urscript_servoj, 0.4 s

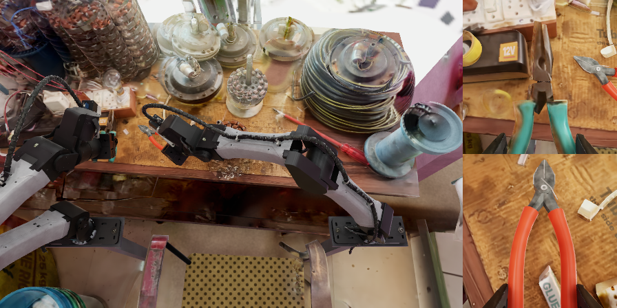R joints 68 139 112 -23 7 9, 250 165 53, 35 54 -76, 84 -55 0, 54. L joints -26 52 39 -46 -15 -22, 226 336 133, 56 0 -83, 0 -100 0, 57. Camera -149 -19 909, 40 0 -92, 0 -100 -1
servoj([1.1888, 2.4288, 1.9515, -0.3993, 0.1291, 0.1500]) # right
rq_move(107) # right
servoj([-0.4568, 0.9031, 0.6744, -0.7997, -0.2550, -0.3846]) # left
rq_move(99) # left

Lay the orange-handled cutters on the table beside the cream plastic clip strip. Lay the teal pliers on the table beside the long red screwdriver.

servoj([1.1824, 2.5706, 2.1773, -0.4316, 0.1666, 0.1619]) # right
rq_move(220) # right
rq_move(209) # left
